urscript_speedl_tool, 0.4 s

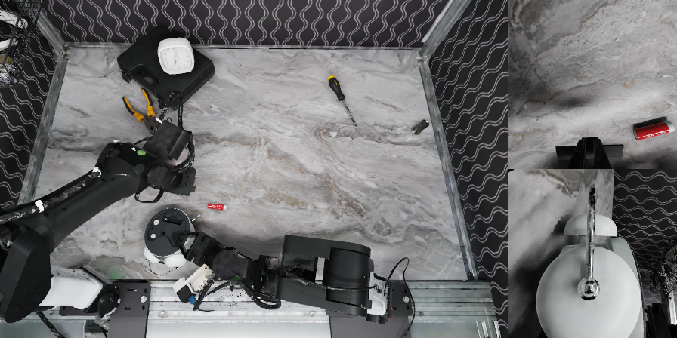R -157 801 130, -85 30 44, -28 -95 11, 53. L -165 786 273, 16 97 19, 96 -11 -27, 9. Camera 852, 1 93 37, 100 -1 0

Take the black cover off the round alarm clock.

speedl(in_tool([0.000, 0.000, 0.000, 0.00, 0.00, 0.00]), a=5) # right
rq_move(219) # right
speedl(in_tool([0.006, 0.000, 0.041, 0.06, 0.07, 0.01]), a=5) # left
rq_move(255) # left
